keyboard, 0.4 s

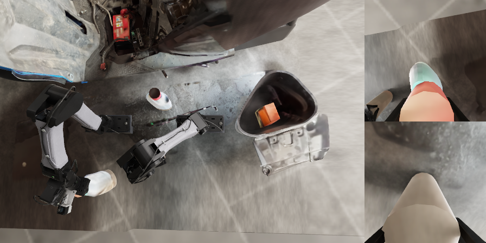R -232 1221 -37, -4 99 15, 94 -1 33, 73. L -501 978 -160, -12 91 -40, -98 -4 20, 48. Camera 1362, -7 99 13, 100 7 0

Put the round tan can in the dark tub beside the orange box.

R> z18 L> x42
